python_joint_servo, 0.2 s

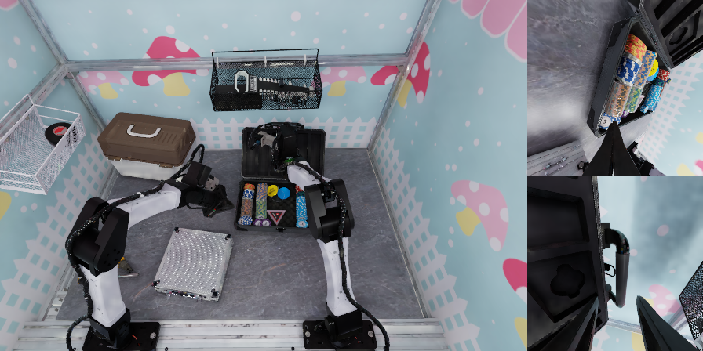R joints 15 131 100 18 20 -87, 654 -189 202, 97 -10 -21, 21 1 98, 53. L joints -28 112 76 -21 28 -55, 387 18 89, 21 -63 -75, 25 -71 66, 0. Camera -127 -100 892, 63 0 -78, -1 -100 -1
right.servo_j([0.264, 2.284, 1.753, 0.314, 0.355, -1.521])
right.gripper.move(0.053)
left.servo_j([-0.482, 1.958, 1.335, -0.375, 0.486, -0.957])
left.gripper.move(0.000)

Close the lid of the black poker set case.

right.servo_j([0.274, 2.285, 1.762, 0.325, 0.337, -1.519])
right.gripper.move(0.054)
